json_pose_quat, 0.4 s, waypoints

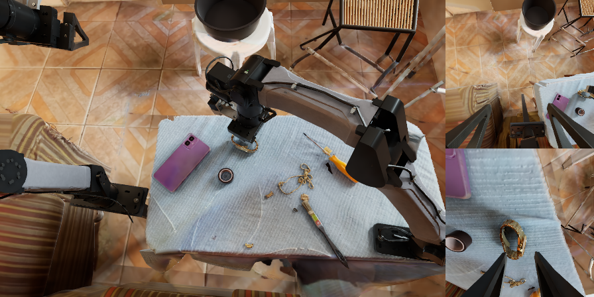R 218 33 54, 1 1 -100, 92 -39 0, 45. L 276 436 304, 47 -3 -88, -4 -100 1, 92. Camera -84 -1 715, 35 14 -93, 16 -98 -9
{"right": {"position": [0.218, 0.033, 0.054], "rotation": [0.003, -0.834, -0.551, -0.008], "gripper": 0.045}, "left": {"position": [0.276, 0.436, 0.304], "rotation": [0.009, 0.970, -0.018, 0.242], "gripper": 0.092}}

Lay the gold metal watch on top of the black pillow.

{"right": {"position": [0.215, 0.034, 0.038], "rotation": [-0.008, -0.837, -0.548, 0.007], "gripper": 0.044}}
